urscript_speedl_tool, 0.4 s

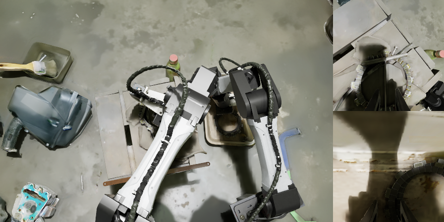R 267 1073 331, 38 93 -1, 2 -2 -100, 33. L -12 705 211, -37 88 30, 45 -11 89, 23. Camera 1094, 1 96 28, 100 -1 0

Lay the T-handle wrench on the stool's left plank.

speedl(in_tool([0.000, 0.000, 0.000, 0.00, 0.00, 0.00]), a=5) # right
rq_move(165) # right
speedl(in_tool([-0.007, -0.003, 0.020, 0.03, 0.01, 0.01]), a=5) # left
rq_move(191) # left
